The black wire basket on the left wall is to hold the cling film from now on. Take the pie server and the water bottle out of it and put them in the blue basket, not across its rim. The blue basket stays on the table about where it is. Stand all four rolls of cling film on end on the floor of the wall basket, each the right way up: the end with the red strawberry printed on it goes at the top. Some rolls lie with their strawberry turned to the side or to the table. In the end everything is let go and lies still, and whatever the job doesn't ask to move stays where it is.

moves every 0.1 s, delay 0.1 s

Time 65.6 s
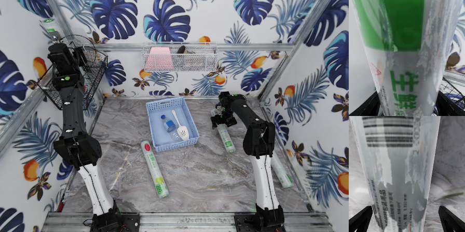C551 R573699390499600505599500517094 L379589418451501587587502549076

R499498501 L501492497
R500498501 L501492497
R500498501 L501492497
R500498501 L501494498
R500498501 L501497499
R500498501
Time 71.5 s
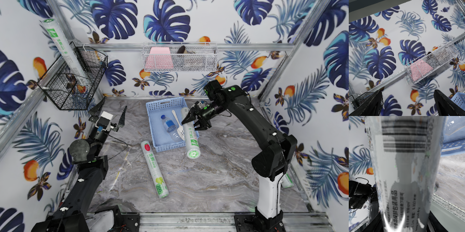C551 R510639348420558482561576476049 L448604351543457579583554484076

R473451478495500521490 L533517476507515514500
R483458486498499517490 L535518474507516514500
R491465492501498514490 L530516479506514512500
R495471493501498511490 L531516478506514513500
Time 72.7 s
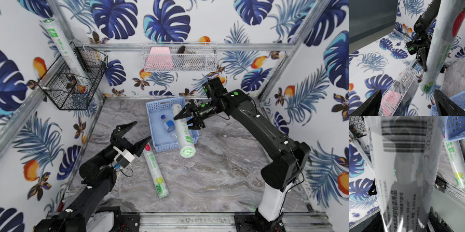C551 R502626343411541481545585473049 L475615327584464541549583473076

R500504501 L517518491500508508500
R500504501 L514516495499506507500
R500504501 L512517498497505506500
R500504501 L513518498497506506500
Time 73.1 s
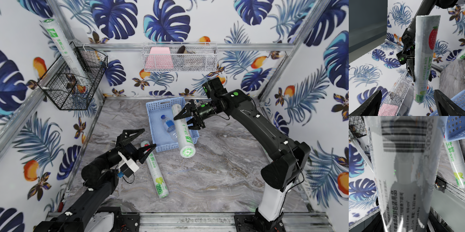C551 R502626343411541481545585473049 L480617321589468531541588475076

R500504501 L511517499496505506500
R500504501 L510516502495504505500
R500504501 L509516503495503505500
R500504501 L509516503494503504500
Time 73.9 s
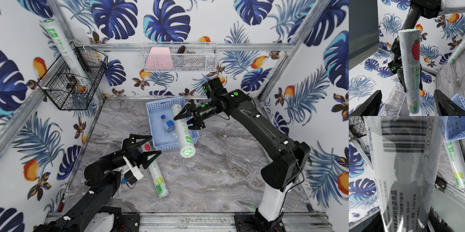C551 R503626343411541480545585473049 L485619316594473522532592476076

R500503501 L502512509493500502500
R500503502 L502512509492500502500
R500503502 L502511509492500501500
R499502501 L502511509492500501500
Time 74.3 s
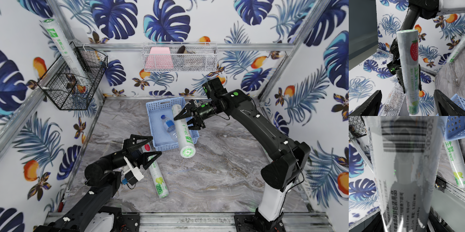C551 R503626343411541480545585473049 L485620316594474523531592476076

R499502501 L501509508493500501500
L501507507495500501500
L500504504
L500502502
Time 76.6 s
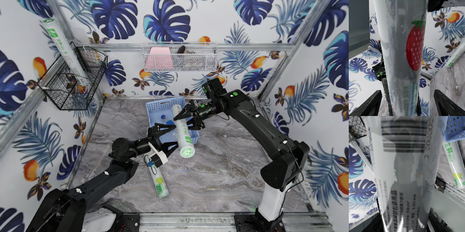C551 R502627343411541481545585473049 L506620328595477520529590468076

L511494510500497499500
L510495509500497500500
L509495509
L509494508
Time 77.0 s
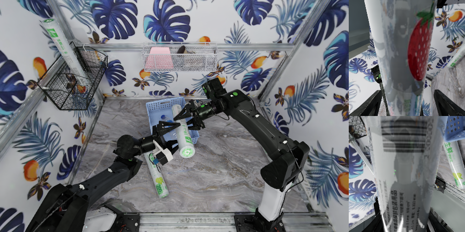C551 R502627343411541481546585473049 L509619330595477521529590468076

L509495508
L508496507
L505497506
L503496505
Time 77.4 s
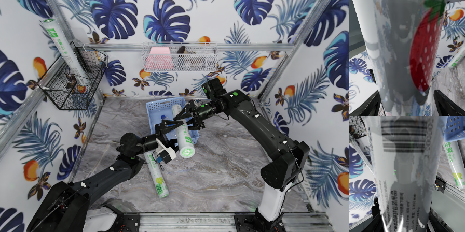C551 R502627343411541481546585473049 L511619331595477522529590468076

L502496504
L502496504
L502496503
L502496503
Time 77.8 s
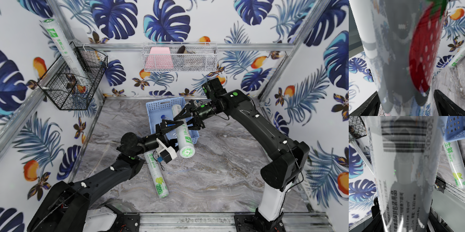C551 R502627343411541481546585472049 L511619331595477522529590469076

L501497502
L500498502
hold
hold
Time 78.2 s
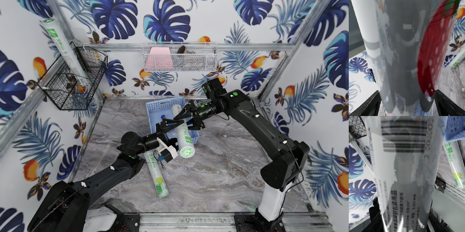C551 R502627343411541481546585472049 L511618332594477523530590469076

hold
hold
L500500500500500500460
L500500500500500500460
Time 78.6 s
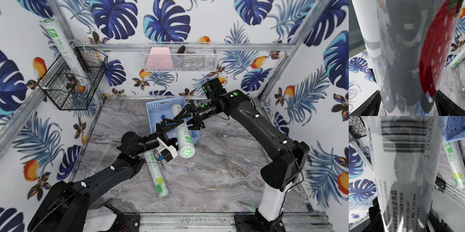C551 R502627343411541481546585472049 L511618332594477523530590469058

L500500500500500500460
L500500500500500499460
L500500500500500499460
L500500500500500500460
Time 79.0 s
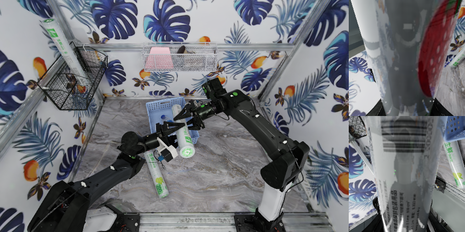C551 R502627343411541481546585472049 L512618332595477523530590469048

R500499500500500500525
R500499500499500500525
R500499500499500500523
R501500500 L499494498503500498490
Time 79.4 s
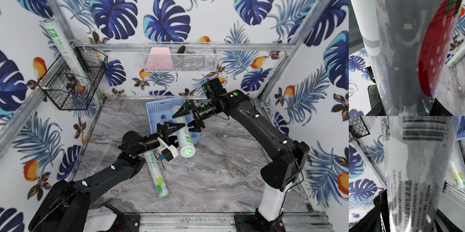C551 R502626343411541480545585472073 L512621333595480524528590465048

L498490496504500497490
L498490496504500497490
L498491496504500497490
R514495504 L498492497504500498490
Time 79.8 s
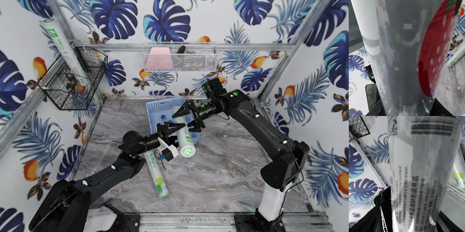C551 R502626343411541480545585472073 L512620333595478524529590467048

R528490506 L498494497503500499490
R538486508 L499497498
R547495505500500497500 L491501497
R548506498500498495500 L483504496500499499490
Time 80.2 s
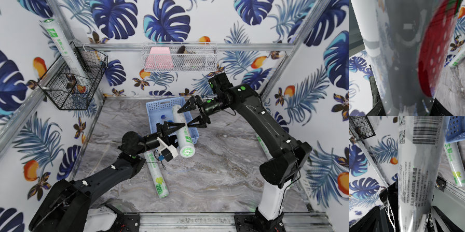C551 R511620347410541484544586474073 L512619332595477523530590468048

R544513491499497493500 L479506495
R541521487500497492500 L474498502498497497490
R539527484502497490500 L472489509496496494490
R539533482503497488500 L470483513495494492490
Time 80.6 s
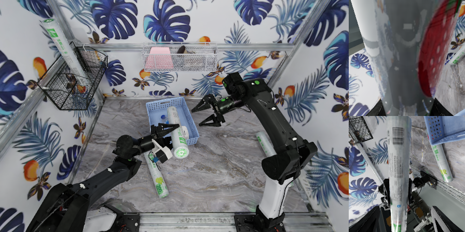C551 R524625346413545482549583473073 L504619333593475528534589468048

R540530480506498487500 L471480516494493491490
R542525479509498488500 L472479518492492490490
R542524479509498488500 L472476521491491489490
R541526481509498487506 L471473524491489489490
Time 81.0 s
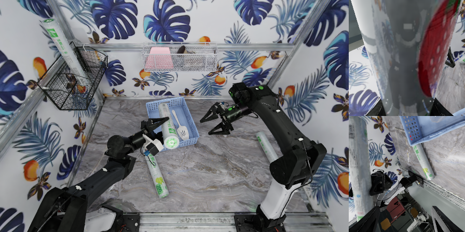C551 R535635342418555484557578476073 L496614339588469537544583466048

R541529483508497487506 L470469526492488488490
R541530483508497487500 L469468526491488488490
R542529484508497486500 L469471528490488488490
R543528484509497486500 L469474530488488488490
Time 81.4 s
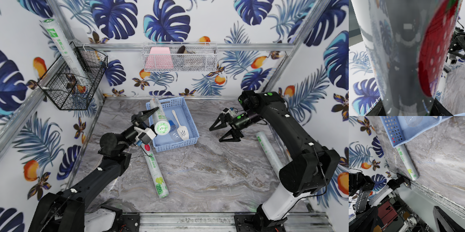C551 R546644338425564486566573479079 L487605345579462548557576467048

R542526485509496486500 L469475530488488488490
R544526485508496485500 L469476530488487488490
R545525486508496485500 L468476530488487488490
R546525486507495485500 L468476529488487488490
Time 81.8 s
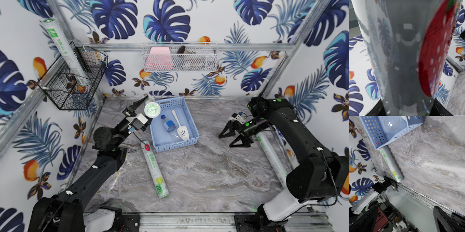C551 R559651335433573490574566484079 L479598353568458560568566468048

R547523486506495484506 L467476529488487488490
R547522487505494483506 L467476529488487488490
R548521486505494483500 L467477529488488488490
R549519487504493483500 L467478529488488488490
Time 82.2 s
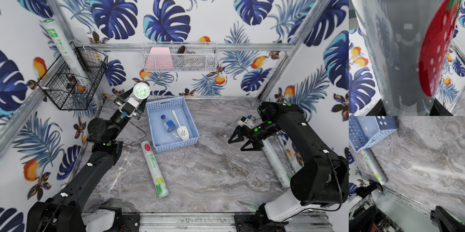C551 R572658334443582493582556489084 L470590360555457571579555473048

R550517487504493482500 L467480530488488488490
R550516488503493482500 L467483532487488488490
R550514488502492482500 L467486534486488488490
R551512488501492482500 L467488534486488488490
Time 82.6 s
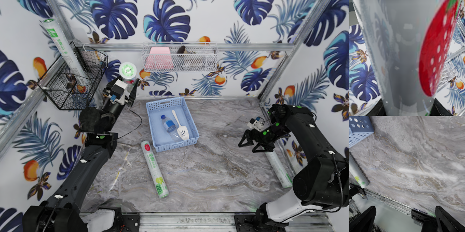C551 R587662334456590496590543494084 L461581367541456580587544479048

R551510489500492482500 L467488533486488488490
R552509491499492481506 L467488532486488488490
R553507494499492481506 L466487532486488488490
R553506496499492481500 L466487531487488488490
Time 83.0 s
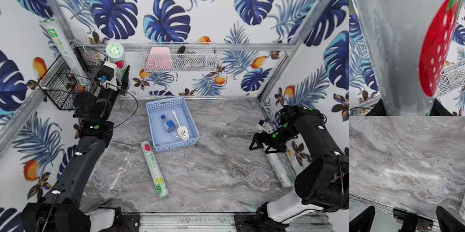C551 R601665333472596497596528499090 L452574375526460588594532486048

R554507497498492482500 L467488530487488488490
R554506496497492482500 L467489530486488489490
R553506497497492482500 L467490529486489489490
R553505496497492481500 L467490529487489489490
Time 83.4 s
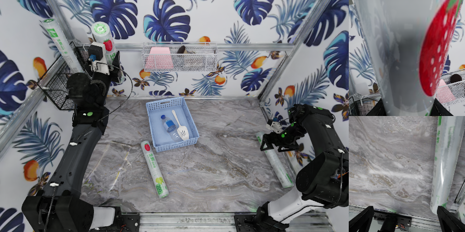C551 R617666334487599497599513504090 L443566383511465593598520496048

R552504496498492481500 L467492528487489488490
R549504497498493483500 L471494526487490489490
R540503496497494486500 L477500521488492491490
R526502496497496490500 L479502518489493493490
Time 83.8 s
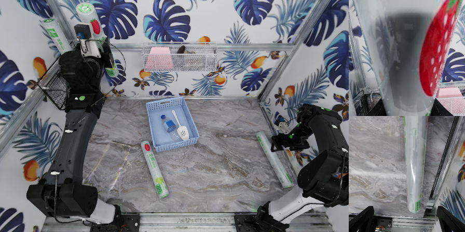C551 R630667335502600498600498509090 L434560390497472596599510506048

R514502495497497494500 L481503516490494494490
R508501494497498496500 L483501516491495494490
R506501493496499497500 L485502514492496495490
R505501492496499498500 L487503511493497496490
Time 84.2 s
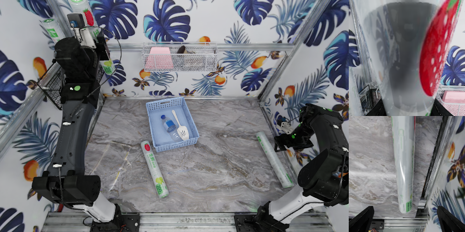C551 R632667336506600498599495511090 L430558394490478597599505511048

R505501492496499498500 L489504510494498496490
R504501493497499499500 L490504509495498497490
R502501494497500499500 L491503509495498497490
R500501495 L491502509495498497490
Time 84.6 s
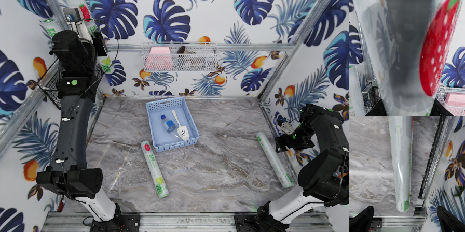C551 R634667335508600497599493512090 L427557396486482597599502514048

R499501496 L492502508496499498490
R498501497 L493505506496499499490
R498501499 L495507505497500499490
R498501499 L496506505
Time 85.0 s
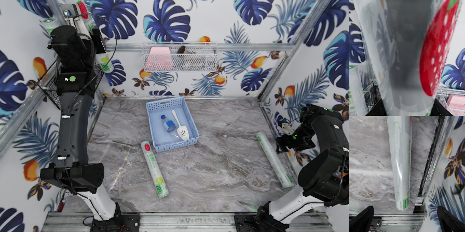C551 R634667334508600495599493512090 L426556396484484597599500516048

L497504505
L497504505
L498504504
L499502502
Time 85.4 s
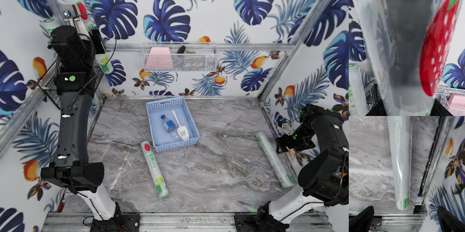C551 R634667334508600495599493512090 L425558397483485597598500517048

hold
L502497499
L502497499
L501499500
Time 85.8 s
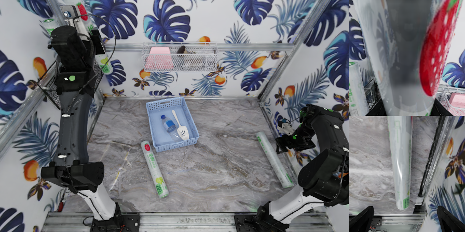C551 R634667334508600495599493512090 L425557397484485598599500517048

L501500500
hold
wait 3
R501514498500500501500 L485502502500496500490
R501527496501499502500 L470504503500492500490
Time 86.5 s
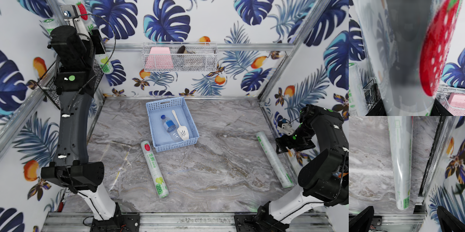C551 R633668333507600494599493512090 L425557397484485598599500516048

R502537495 L456505505500489500490
R504524501504499500500 L465504505500491500490
R506522507507498498500 L467502504501491500490
R507524510508498498500 L467499502502491500490
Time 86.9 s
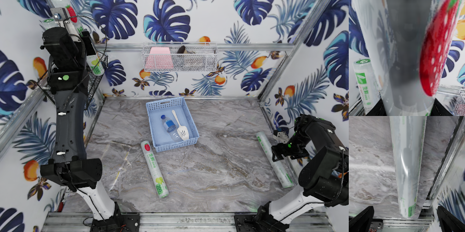C551 R633680329504599490599497512090 L411561400474488596596500526048

R506533506506498499500 L460497501502489500490
R507536507506498499500 L460504503500489500490
R508540510507498498500 L464512506498489499490
R508541511506498498500 L472520508495490498490
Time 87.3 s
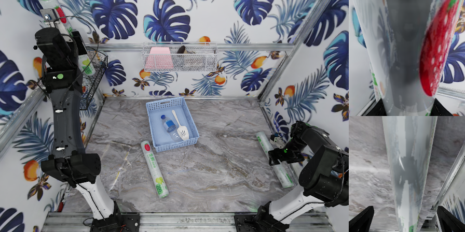C551 R633692327503600491599498512090 L400563401464488593593500536048

R507527512506498498500 L478527512493491497490
R508512513506498498500 L480533513491492497490
R507501513506498498500 L484526508492493497490
R505499510505498499500 L486527505493494498490
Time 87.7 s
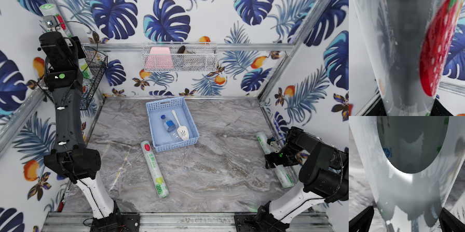C551 R633699328504600493599496512090 L395572405459496591591501541048

R504499507503498499500 L488525503495495498490
R503499506503499500500 L490524502496496499490
R502499505 L493513498498496499490
R502499504 L496499492502497500490
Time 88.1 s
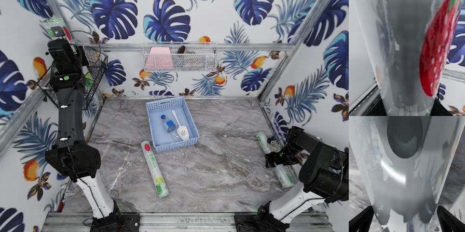C551 R634699329505600495599496513090 L392585409457507590590503543048

R501499503 L497490489505497501490
R501499502 L498493489505498501490
L498495489503498501490
L498498491502498501490
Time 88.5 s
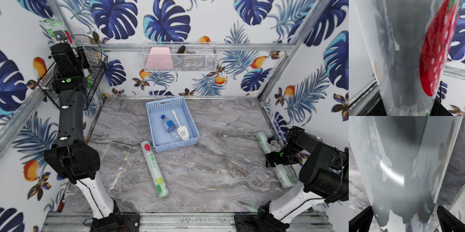C551 R634699330504600496599496514090 L391586408456504590590502543048

L497501492
L497504493
L497506493
L497506494498498500529
